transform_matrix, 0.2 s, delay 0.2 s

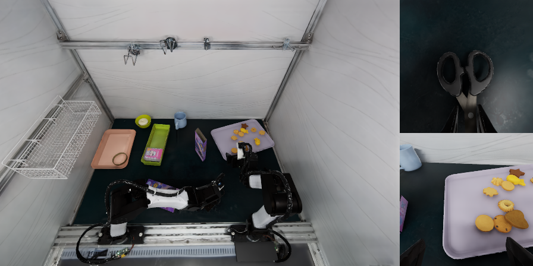R 396 -269 92, 88 21 -42, 20 -98 -7, 94. L 165 -121 42, 38 -42 -83, -78 -62 -4, 23. Camera -125 -41 927, 63 -2 -78, -2 -100 1
right matrix: 0.424 0.197 0.884 0.396 0.025 -0.978 0.206 -0.269 0.905 -0.065 -0.419 0.092; gripper: 0.094
left matrix: 0.495 -0.782 0.379 0.165 -0.663 -0.622 -0.417 -0.121 0.561 -0.045 -0.826 0.042; gripper: 0.023

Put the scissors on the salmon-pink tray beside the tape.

left matrix: 0.610 -0.626 0.486 0.209 -0.551 -0.775 -0.308 -0.071 0.569 -0.080 -0.818 0.073; gripper: 0.016
